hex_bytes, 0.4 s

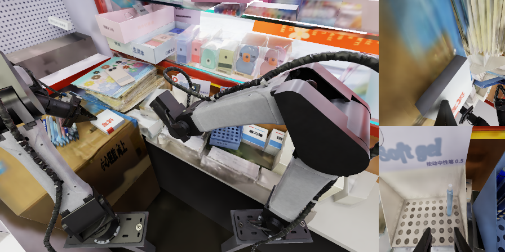R 16 415 440, 22 48 85, 95 8 -29, 29. L -366 448 440, 63 71 32, 62 -71 35, 0. Camera 605, 1 74 67, 100 -1 0

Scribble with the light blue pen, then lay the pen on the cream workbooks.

81B7FF8537D57FE82BAE88037FB7FC7FF80B7F4FFF
